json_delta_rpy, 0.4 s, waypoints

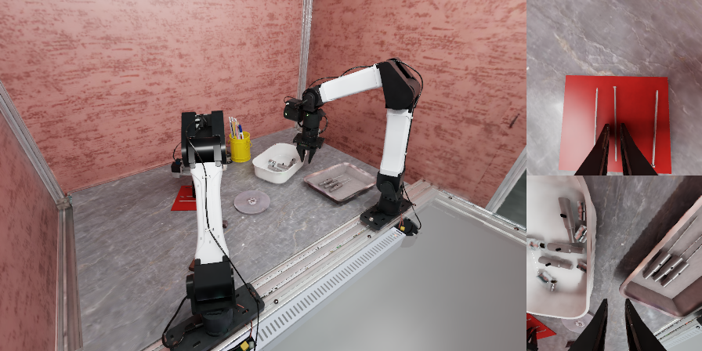R 303 -217 102, 5 -2 -100, -86 -51 -3, 25. L 450 177 19, 25 43 -87, 85 -52 -1, 17. Camera -270 375 561, 69 -47 -55, -57 -82 0

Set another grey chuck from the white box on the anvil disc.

{"right": {"position": {"x": 68.9, "y": 30.5, "z": 5.2}, "rotation": {"roll": -3.9, "pitch": -3.6, "yaw": 44.5}, "grip": 0.31}, "left": {"position": {"x": 0.4, "y": 0.1, "z": 0.9}, "rotation": {"roll": -0.4, "pitch": 0.2, "yaw": -0.1}, "grip": 0.19}}
